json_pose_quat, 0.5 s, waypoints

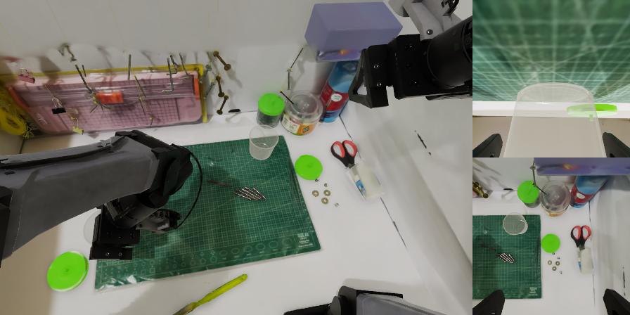R 280 -280 310, 48 -2 -88, 0 -100 2, 92. L 225 185 45, 1 64 -76, -100 0 -1, 91. Camera 50 -14 558, 50 -14 -85, -16 -98 6
{"right": {"position": [0.280, -0.280, 0.310], "rotation": [0.009, 0.969, 0.001, 0.249], "gripper": 0.092}, "left": {"position": [0.225, 0.185, 0.045], "rotation": [0.246, -0.666, 0.662, 0.238], "gripper": 0.091}}

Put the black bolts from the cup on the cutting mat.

{"left": {"position": [0.227, 0.178, 0.097], "rotation": [0.235, -0.663, 0.671, 0.236], "gripper": 0.092}}
